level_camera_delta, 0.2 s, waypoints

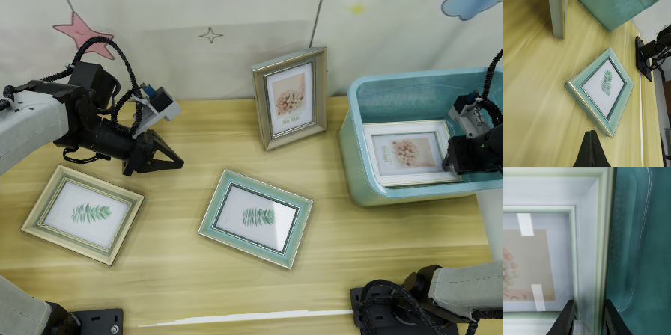R 434 659 236, 0 100 7, 100 -1 8, 27. L -114 613 217, 84 53 -15, 27 -63 -72, 0. Camera 708, 4 95 32, 100 -4 0

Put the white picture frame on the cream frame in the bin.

R497505501501498501473 L499487499502499499500
